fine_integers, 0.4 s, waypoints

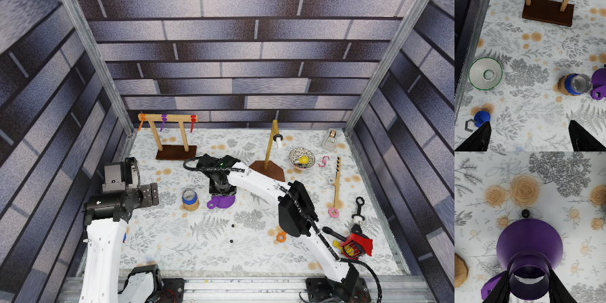R 342 77 61, 25 1 -97, -1 -100 -2, 40. L 239 334 230, 57 7 -82, 14 -99 1, 81. Camera -120 59 893, 63 0 -78, 0 -100 0
34223,7675,6129,-31015,126,-3934,3981,23921,33442,22964,-29575,-2079,-9330,8072

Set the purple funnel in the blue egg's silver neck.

34190,7825,11357,-30525,330,-3534,0,25751,30400,27403,-29722,3378,-11320,8156
